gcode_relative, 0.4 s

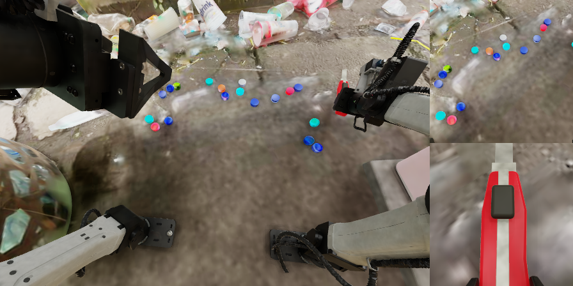R 433 -365 69, 64 -14 -76, -24 -97 -2, 35. L 223 121 405, 66 -32 -68, -44 -90 0, 94. Camera 57 -2 557, 38 7 -92, 9 -100 -4

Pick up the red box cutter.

T1 G91 G1 X-14.6 Y3.1 Z-2.1 A-0.3 B0.1 C-1.0 S0.0
T2 G91 G1 X0.6 Y-0.3 Z0.4 A-0.1 B-0.1 C0.0 S94.0
